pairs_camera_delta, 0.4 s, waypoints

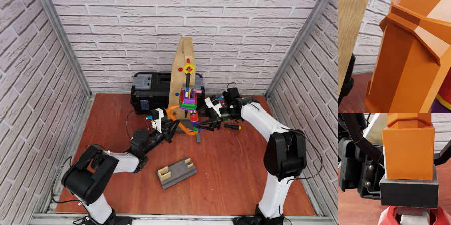R 118 32 803, -98 20 1, -14 -72 68, 59. L 28 38 821, 74 -59 33, 59 31 -75, 16. Camera 887, 1 -63 -78

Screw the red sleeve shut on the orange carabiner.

R: position x=-7 y=-13 z=-6 rotation rx=+5.4 ry=+8.0 rz=+11.2 grip=+1 | L: position x=-2 y=-2 z=+1 rotation rx=-0.3 ry=-0.6 rz=-0.7 grip=-15
